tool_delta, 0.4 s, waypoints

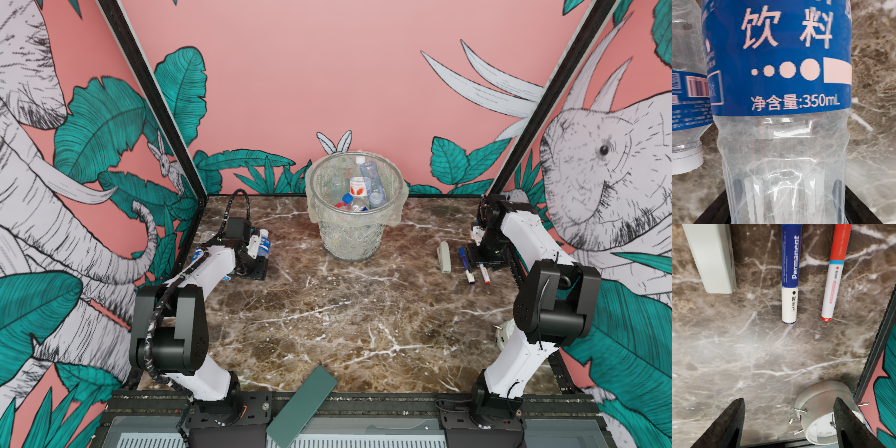R 427 756 456, 14 99 -1, 99 -14 -1, 60. L -244 799 469, 2 94 34, 99 1 -11, 60. Camera 884, 0 77 64, 100 -1 0

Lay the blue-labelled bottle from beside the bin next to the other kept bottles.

R500500500500500500501 L508485550502505490485
